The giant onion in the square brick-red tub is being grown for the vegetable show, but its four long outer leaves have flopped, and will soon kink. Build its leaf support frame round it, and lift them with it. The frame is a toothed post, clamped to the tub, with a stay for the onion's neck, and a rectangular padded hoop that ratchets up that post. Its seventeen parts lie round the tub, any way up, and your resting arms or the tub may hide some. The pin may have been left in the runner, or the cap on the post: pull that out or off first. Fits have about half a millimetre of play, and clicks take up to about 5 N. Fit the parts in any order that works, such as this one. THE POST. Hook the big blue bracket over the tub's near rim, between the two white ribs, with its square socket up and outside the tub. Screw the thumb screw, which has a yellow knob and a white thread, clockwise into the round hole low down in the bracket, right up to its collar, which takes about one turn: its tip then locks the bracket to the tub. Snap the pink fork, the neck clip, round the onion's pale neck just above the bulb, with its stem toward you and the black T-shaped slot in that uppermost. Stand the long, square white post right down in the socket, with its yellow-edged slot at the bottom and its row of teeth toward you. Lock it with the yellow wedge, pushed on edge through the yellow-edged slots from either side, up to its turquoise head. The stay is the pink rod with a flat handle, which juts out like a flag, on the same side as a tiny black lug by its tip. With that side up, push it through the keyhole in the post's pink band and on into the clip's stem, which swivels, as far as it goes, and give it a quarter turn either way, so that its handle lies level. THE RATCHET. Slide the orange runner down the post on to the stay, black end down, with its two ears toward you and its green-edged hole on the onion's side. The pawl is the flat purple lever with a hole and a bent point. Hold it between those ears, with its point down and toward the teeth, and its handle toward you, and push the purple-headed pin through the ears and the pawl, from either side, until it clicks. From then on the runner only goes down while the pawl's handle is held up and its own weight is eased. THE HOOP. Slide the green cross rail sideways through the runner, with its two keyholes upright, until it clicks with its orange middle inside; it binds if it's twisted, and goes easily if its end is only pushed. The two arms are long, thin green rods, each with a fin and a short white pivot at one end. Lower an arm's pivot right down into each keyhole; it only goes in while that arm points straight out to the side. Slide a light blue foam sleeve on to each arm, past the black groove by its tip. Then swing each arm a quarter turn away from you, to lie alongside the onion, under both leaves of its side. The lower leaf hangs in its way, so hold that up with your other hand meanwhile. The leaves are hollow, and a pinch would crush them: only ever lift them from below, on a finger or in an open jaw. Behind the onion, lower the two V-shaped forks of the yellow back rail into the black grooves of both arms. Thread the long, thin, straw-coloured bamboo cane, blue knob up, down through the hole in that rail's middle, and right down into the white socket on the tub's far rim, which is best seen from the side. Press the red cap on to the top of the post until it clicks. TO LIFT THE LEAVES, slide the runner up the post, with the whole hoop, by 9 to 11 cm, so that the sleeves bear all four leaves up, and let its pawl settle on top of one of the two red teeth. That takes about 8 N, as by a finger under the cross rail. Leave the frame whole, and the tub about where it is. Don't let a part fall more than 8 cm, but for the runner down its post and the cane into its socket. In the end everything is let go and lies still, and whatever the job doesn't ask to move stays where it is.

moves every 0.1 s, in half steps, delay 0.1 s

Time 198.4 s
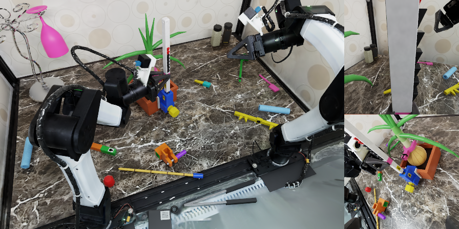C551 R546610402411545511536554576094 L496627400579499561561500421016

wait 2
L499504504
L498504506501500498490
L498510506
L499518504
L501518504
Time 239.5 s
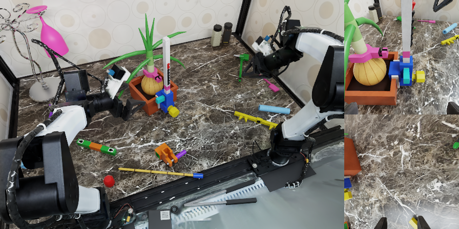C551 R572646420448581527586547521035 L470633382573536559562504422094

R555526536492478470500 L497512484492502499500
R551522535491482471500 L497510484492502497500
R555526536489482471500 L498508487494502498500
R558526535488480468500 L500506489
R552522533489482471500 L501504492
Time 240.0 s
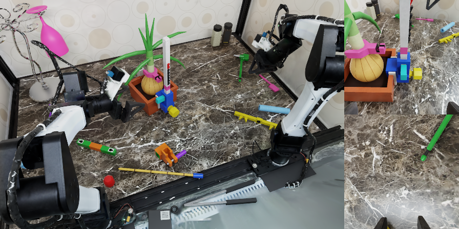C551 R583652431463591518590530531035 L470634380573537557561501421094

R556526534487482470500 L499502496
R558528533486482468500
R555524530486486472500
R557528531485486471500
R555526525485486471500
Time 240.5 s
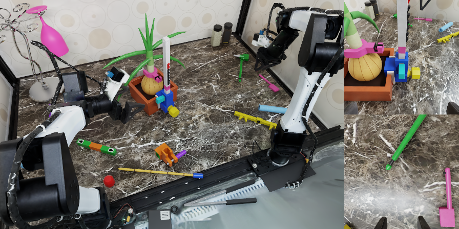C551 R593658441480597511591514540035 L470634380574537557561500421094

R549520523486486474500
R543518515484488478500
R537514509486490480500
R533514507487492483500
R529512502488494487500
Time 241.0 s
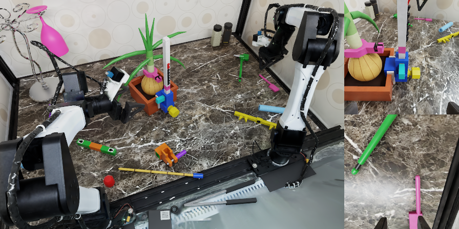C551 R600661448493600507589503546035 L470634380574537557561500421094

R518508496488498492500
R517506495489498494500
R515506495489498494500
R514508496489498494500
R516508497489498494500
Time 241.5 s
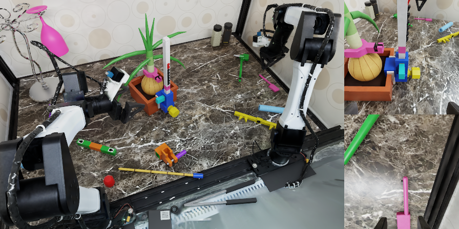C551 R603662450498600505587500549035 L470634380574537557561500421094

R516508497489498494500
R513506494491500495500
R508504490491500497500
R505504487492502499500
R504504489491502501500
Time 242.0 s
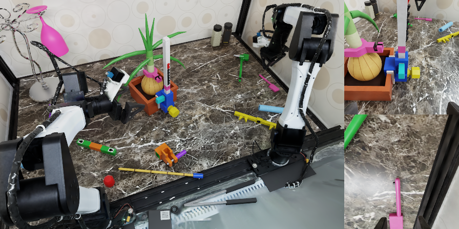C551 R605663451501600504586497550035 L470634380574537557561500421094

R502504488491502501500
R502504488491502501500
R502502488493502502500
R501500490
R499500496
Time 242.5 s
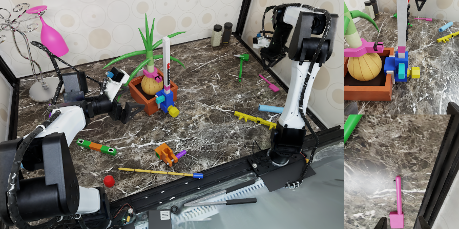C551 R605664450501600501587499550035 L470634380574537557561500421094

hold
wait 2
R494522500
R489540500502496501500
R490540499
R492546499
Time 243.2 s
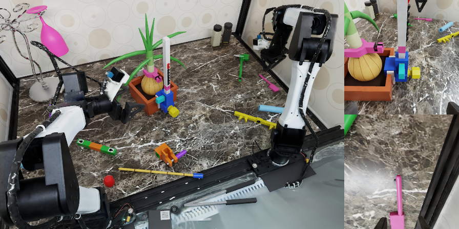C551 R605668449501600499587500550035 L470634380574537557561500421094

R494542506
R494542504
R494540504
R492536504
R494530504
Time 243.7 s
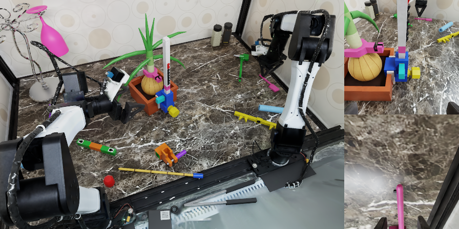C551 R605673449501600500587499550035 L470634380574537557561500421094

R493524502
R496524501
R496526499
R497528497
R497524497
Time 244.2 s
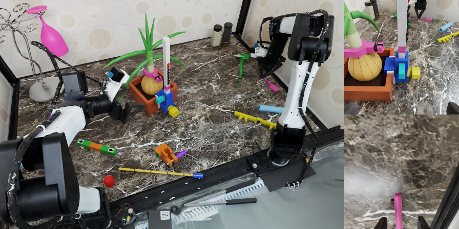C551 R605676449501600501587499550035 L470634380574537557561500421094

R496518499
R494514498
R494512498500498500481
R495512496500498500481
R496512494498498499491
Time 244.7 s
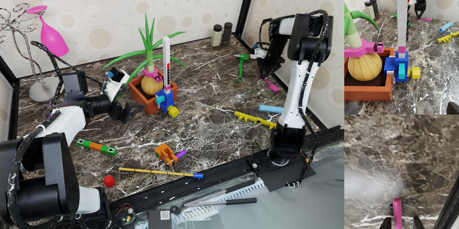C551 R605678449501600501587499550016 L470634380574537557561500421094

R495510496
R498504499
hold
R498500499500498500484
R496500499500498500484
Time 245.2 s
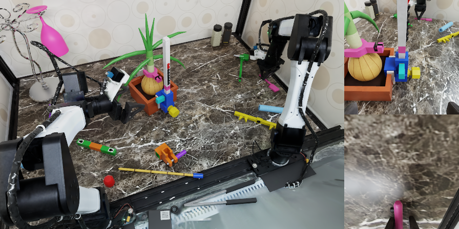C551 R605678449501600501587499550007 L470634380574537557561500421094

R498500499500500500494
R498500499500500500494
R498500499500500500494
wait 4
R494472498 L514502496501502509490
R491444495499498502494 L528504493502506518490
